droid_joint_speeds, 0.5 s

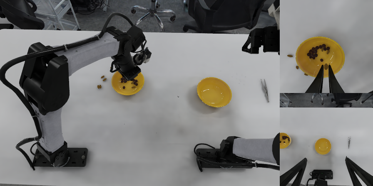R joints -14 78 99 -85 -7 -12, 276 -356 322, 47 1 -88, 0 -100 -1, 92. L joints -37 116 93 -59 5 13, 323 49 87, 6 -13 -99, -77 -63 4, 10. Camera -81 2 715, 46 1 -89, 1 -100 -1

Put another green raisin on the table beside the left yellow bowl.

[0.00, 0.00, 0.00, 0.00, 0.00, 0.00, 0.00, 0.18, 0.05, 0.09, -0.06, -0.03, -0.51, 0.91]
